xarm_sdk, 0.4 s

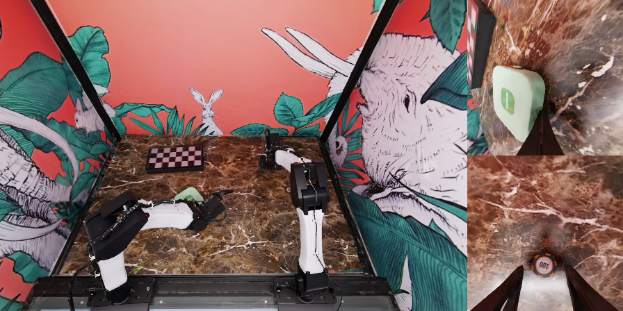R 530 -237 21, 43 2 -90, 4 -100 0, 61. L 286 88 18, 57 20 -80, -54 -64 -54, 0. Camera -105 -49 869, 64 -2 -77, -1 -100 2
right.set_servo_cartesian([529.9, -236.6, 21.2, -179.8, -25.4, 2.1])
right.set_gripper_position(568)
left.set_servo_cartesian([286.1, 88.0, 17.7, -145.7, -14.9, -50.3])
left.set_gripper_position(0)

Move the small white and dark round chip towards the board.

right.set_servo_cartesian([526.5, -237.6, -4.2, -180.4, -23.0, 1.8])
right.set_gripper_position(578)
left.set_servo_cartesian([286.3, 87.8, 17.7, -145.7, -14.9, -50.3])
